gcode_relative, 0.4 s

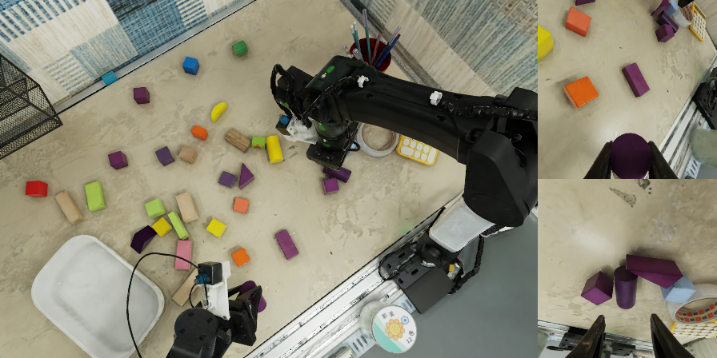R 264 -244 80, -19 -10 -98, 47 -88 0, 42. L 144 49 89, 22 -72 -66, -57 -64 51, 30. Camera 151 1 762, 22 -15 -96, -57 -82 0

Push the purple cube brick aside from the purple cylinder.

T1 G91 G1 X0.0 Y0.0 Z0.0 A0.0 B0.0 C0.0 S40.8
T2 G91 G1 X-4.0 Y9.0 Z-4.8 A-3.2 B-10.2 C-10.4 S26.9
